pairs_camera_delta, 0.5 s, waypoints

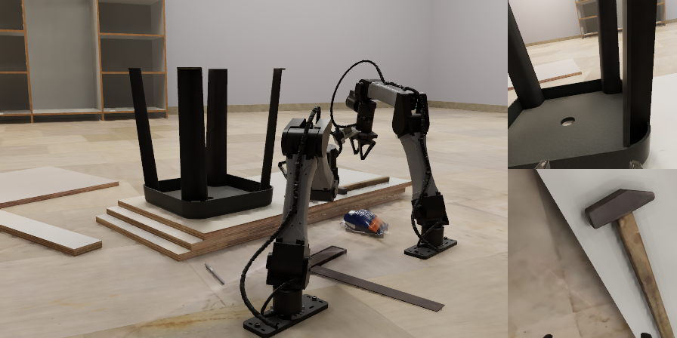R 380 -54 1835, -7 92 38, -28 -38 88, 51. L 101 -10 1544, -59 -25 77, 78 7 62, 47. Camera 503, 0 -98 -18

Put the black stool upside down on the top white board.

R: position x=+0 y=+0 z=+0 rotation rx=-0.1 ry=+0.0 rz=+0.0 grip=+1 | L: position x=-2 y=-8 z=-2 rotation rx=+1.9 ry=+0.6 rz=-0.8 grip=+1
